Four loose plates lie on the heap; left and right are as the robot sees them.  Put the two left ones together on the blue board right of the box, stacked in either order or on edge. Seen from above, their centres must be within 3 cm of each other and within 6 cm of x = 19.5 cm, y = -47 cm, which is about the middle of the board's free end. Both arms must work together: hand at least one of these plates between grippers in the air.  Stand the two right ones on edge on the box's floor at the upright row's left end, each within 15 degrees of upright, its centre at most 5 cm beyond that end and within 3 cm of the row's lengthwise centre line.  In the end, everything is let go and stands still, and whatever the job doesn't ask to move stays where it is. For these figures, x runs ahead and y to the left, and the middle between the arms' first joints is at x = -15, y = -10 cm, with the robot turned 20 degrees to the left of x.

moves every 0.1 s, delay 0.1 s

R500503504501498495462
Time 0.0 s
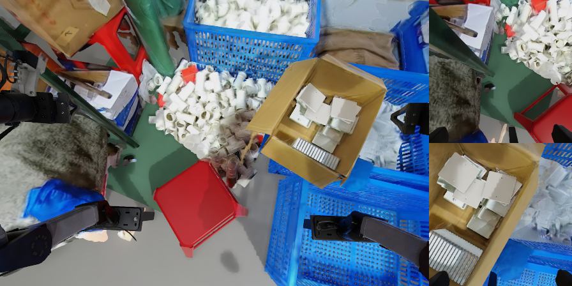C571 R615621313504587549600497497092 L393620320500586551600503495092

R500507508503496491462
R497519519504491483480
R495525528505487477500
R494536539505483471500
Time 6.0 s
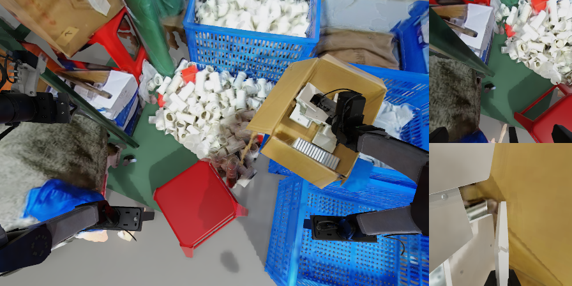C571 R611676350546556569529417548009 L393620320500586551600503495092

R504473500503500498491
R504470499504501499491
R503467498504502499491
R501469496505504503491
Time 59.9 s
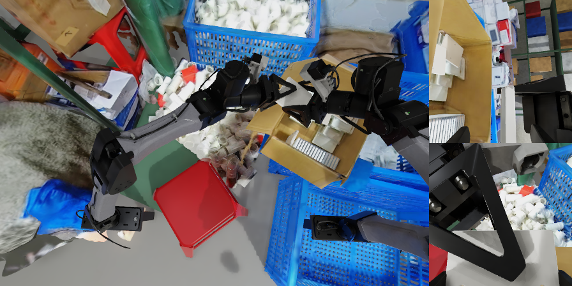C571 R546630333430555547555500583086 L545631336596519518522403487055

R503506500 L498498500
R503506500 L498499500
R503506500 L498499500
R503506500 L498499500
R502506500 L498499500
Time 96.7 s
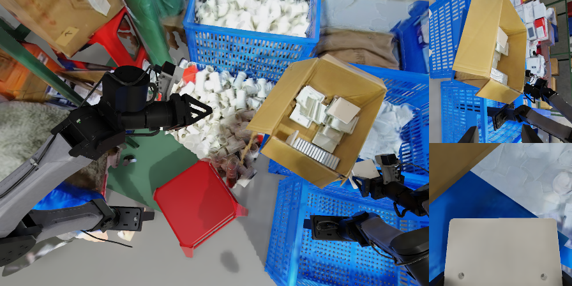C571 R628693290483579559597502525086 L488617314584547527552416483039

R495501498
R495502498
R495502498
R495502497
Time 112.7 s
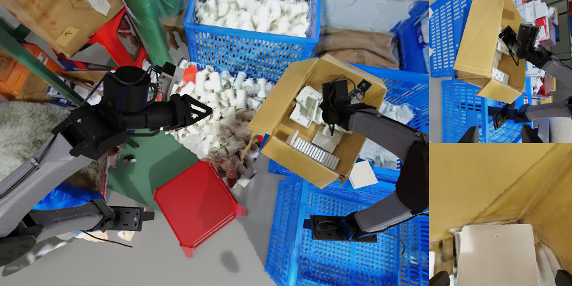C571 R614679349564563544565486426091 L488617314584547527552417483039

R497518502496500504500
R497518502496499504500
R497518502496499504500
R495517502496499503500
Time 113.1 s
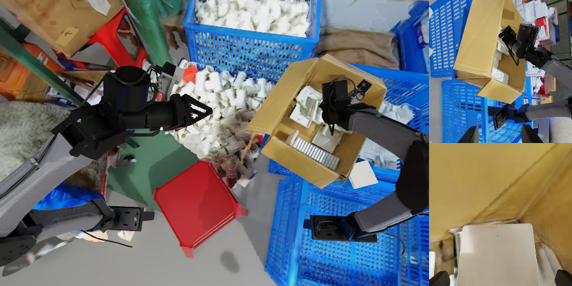C571 R614680349564563544565486425091 L488617314584547527552417483039

R496517502496499503500
R496517502496499503500
R496517502496499503500
R496516502496499502500
R496517501496499502500
R497516501496499502500
R497516501496500502500
R497516502496499502500
R496516502496499502500
R496516501496499502500
R496516501496499502500
R497517501496500502500
R497516501496500502500
R497516502496500502500
R497516501496500502500
R497516501496500502500
R497516501496500502500
R497516501496500502500
R497516501496500502500
R497514501497499502500
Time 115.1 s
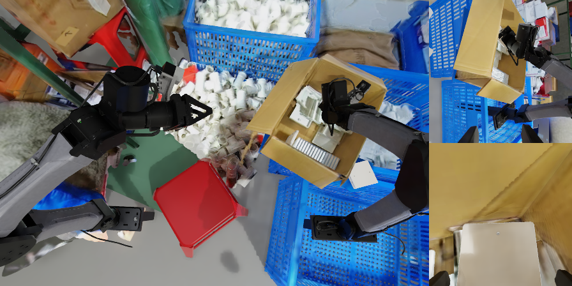C571 R613681349564564543565486426091 L488617314584547527552417483039

R497508501
R498502502
R499501502
R499501502
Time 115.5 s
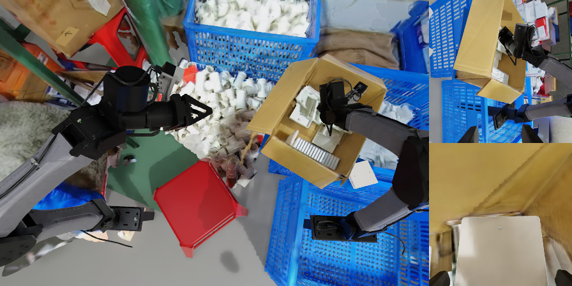C571 R613684349563565542566485426091 L488617314584547527552417483039

R496502501
R493503500499498500500
R494504500
R495505500
R496508499497499499500
R498510499497499499500
R498512498496499499500
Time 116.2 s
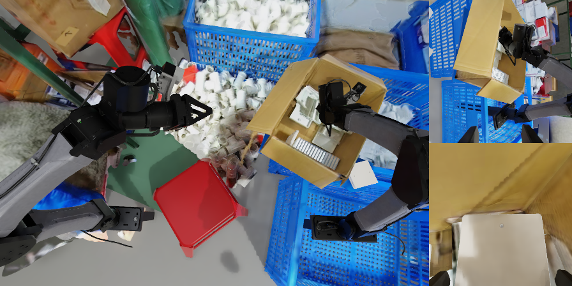C571 R612685349563566542566484427091 L488617314584547527552417483039

R498511498497499499500
R498511498497499499500
R498511498497499499500
R498508498
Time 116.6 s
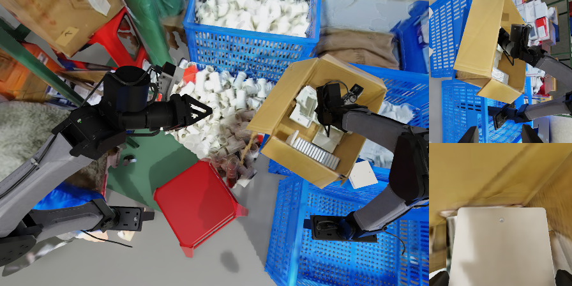C571 R613688348563567540566481427091 L488617314584547527552417483039

R498505499
R498503499
R498503500
R500502500
R502501499500500500500
R502501500
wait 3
R500503499499500500500 L500499500
R500504499 L500498500501500499500
R500504499499500500479 L500498500
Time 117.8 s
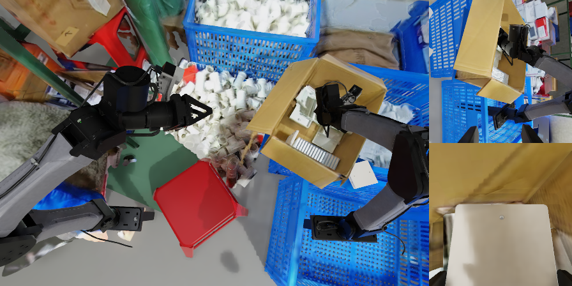C571 R613689348563567539566480427091 L488617314584547527552417483039

R500504499499500500479
R500503499499500500484
R500504499499500500484
R500503499499500500484
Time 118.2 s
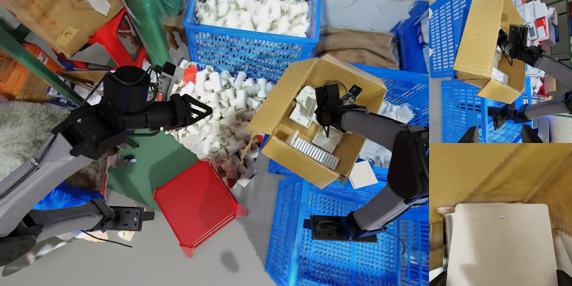C571 R613689348563567539566480427086 L488617314584547527552416483039

R500503499
R500503499
R500489499501500498490
R499474498503501496490
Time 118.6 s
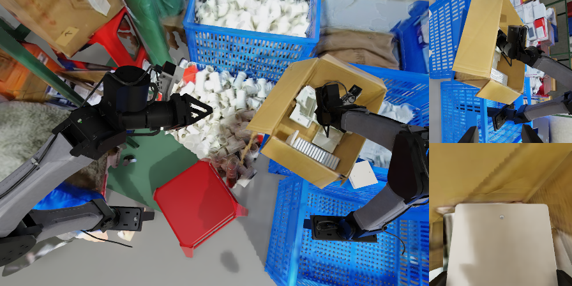C571 R613689348563567539566480427086 L489617314584546528552416483039

R495465495502500496490
R492457493502499497490 L499498499
R479445490500491501490 L499498499
R470438487498483504490 L499498499
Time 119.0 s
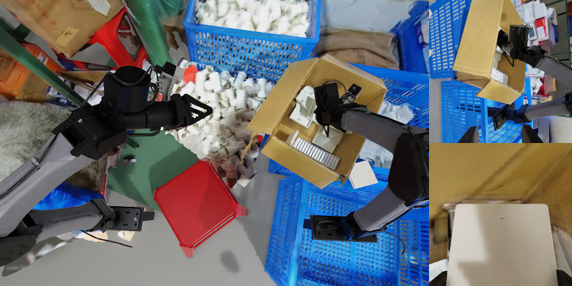C571 R610685347563567539567479429086 L489617314584547528552416483039

R461432483495475505490 L499498499
R456431480492468505490 L499498499
R452434477489465504490 L509498503500499495515
R451438474488463504490 L518499507499498490515
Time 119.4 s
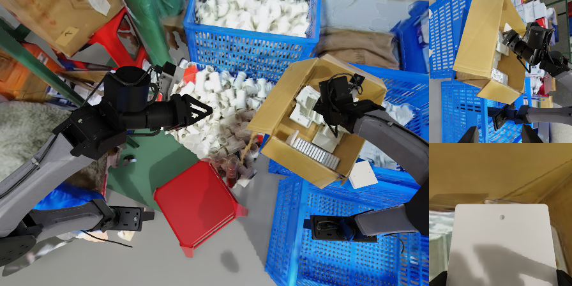C571 R599666344548571551582483446086 L489617314584546528552416483043

R448443471487462504490 L533505513494494482509
R447447468487461504490 L546509518489491475500
R442459468485461503490 L559514522484489469500
R439470468483460502490 L566516527481488465500
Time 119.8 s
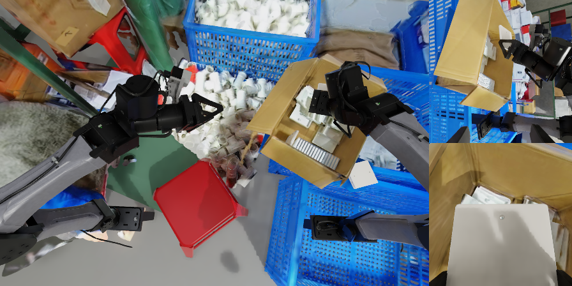C571 R582649340525577558597485479086 L497621316589535529539408490054

R441472467484462502490 L568503529483488462500
R444474468485464503490 L566486530485488459500
R451478470486468502490 L560478529489489463500
R457480471488471502490 L555477527490490467500
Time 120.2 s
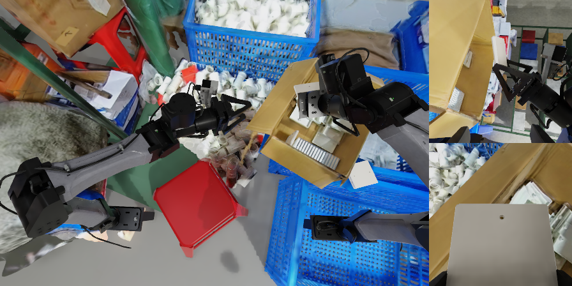C571 R564637334501584555598489515086 L517631323593515534512401511054

R465484474489475502490 L548474526494492473500
R471486476491479502490 L543477523496493479500
R480490480493484501490 L535494520495495491500
R486494483494487501490 L531512517493496500500
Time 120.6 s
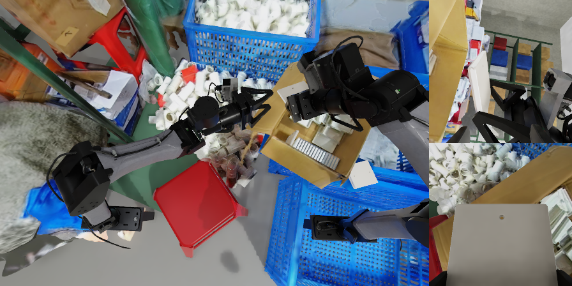C571 R553632330488587548593493536086 L532627329592497539489402517054

R492496486495491500490 L526518514493498504500
R495497489497493500490 L524522512494498505500
R496497491498495500490 L520524509494499506500
R496497491498495501490 L517523507495499505500
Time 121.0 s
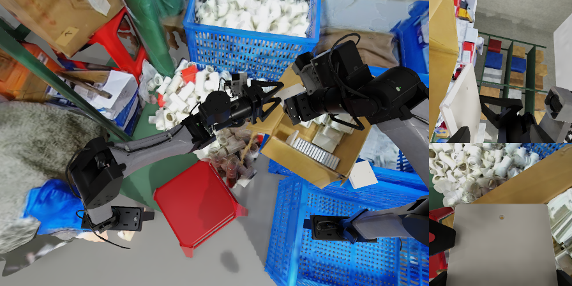C571 R551631328486589544591494541086 L538625333591495541486403519054

R497495496500498502490 L513521505495499505500
R499493501502500503490 L511521504495499505500
R499493502503500503490 L511521503495499505500
R498493501503499503490 L510521503496499504500
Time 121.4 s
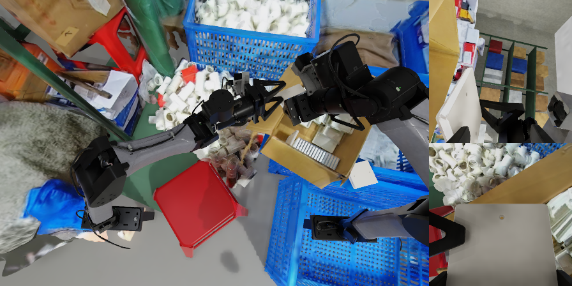C571 R551631328486589544591494542086 L539625334591496541487403519054

R497493500502499503490 L509523503496500505500
R497493500502499503490 L508526502496501505500
R497493500502499503490 L508526502496501505500
R496493500502499503490 L508526502496501505500
R496493500502499503490 L508526502496501505500
R496493500502499503490 L508526502496501505500
R497493500502499503490 L508525502496501505500
R497492500503499503490 L507524502496501505500
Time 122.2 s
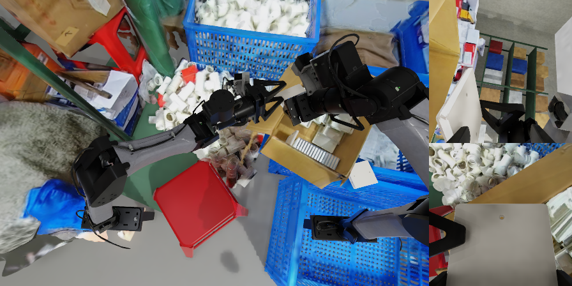C571 R552632328487589543591493541086 L539626334591496542487403520054

R496491500503498504490 L505522501497500505500
R495491500503498504490 L504521501497500505500
R495491500503498504490 L503521501497500505500
R495491500503498504490 L504521501497500505500
R495491500503498504490 L504521501497500505500
R495491500503498504490 L504521501497500505500
R495491500503499504490 L504521500497500505500
R495491500503499504490 L504522500497500505500
R495491500503499504490 L503521500497501505500
R495491500503498504490 L504521500497501505500
R495491500503498504490 L503521500497501506500
R495491500503499504490 L503521500497500506500
